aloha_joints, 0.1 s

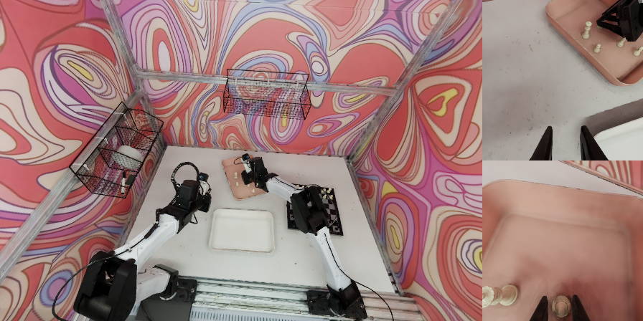R joints 33 147 112 -5 -1 -1, 553 57 28, 64 43 -64, 56 -83 -1, 20. L joints -14 69 36 -8 0 1, 336 218 134, 73 -19 -66, -25 -97 0, 22. Camera -93 53 882, 65 3 -76, 7 -100 3
[-0.247, 1.203, 0.632, -0.141, 0.005, 0.010, 0.25, 0.578, 2.559, 1.957, -0.092, -0.018, -0.012, 0.22]

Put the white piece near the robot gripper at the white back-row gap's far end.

[-0.247, 1.203, 0.632, -0.141, 0.005, 0.010, 0.25, 0.578, 2.559, 1.957, -0.092, -0.018, -0.012, 0.15]
